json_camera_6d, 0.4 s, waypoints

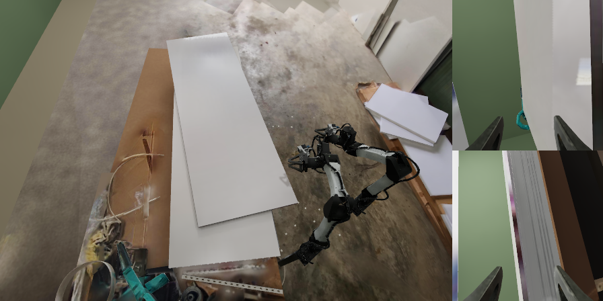R 577 -106 1447, -82 -32 48, 20 62 76, 56. L 354 69 1246, -96 2 29, 26 53 81, 54. Camera 1402, 0 -52 -85
{"right": {"position": [0.577, -0.106, 1.447], "rotation": [0.543, -0.714, 0.443, 0.200, 0.622, 0.757], "gripper": 0.056}, "left": {"position": [0.354, 0.069, 1.246], "rotation": [0.135, -0.848, 0.512, 0.261, 0.529, 0.807], "gripper": 0.054}}

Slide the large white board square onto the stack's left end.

{"right": {"position": [0.582, -0.118, 1.435], "rotation": [0.571, -0.704, 0.421, 0.171, 0.604, 0.778], "gripper": 0.056}, "left": {"position": [0.391, 0.074, 1.302], "rotation": [0.205, -0.815, 0.543, 0.183, 0.577, 0.796], "gripper": 0.055}}
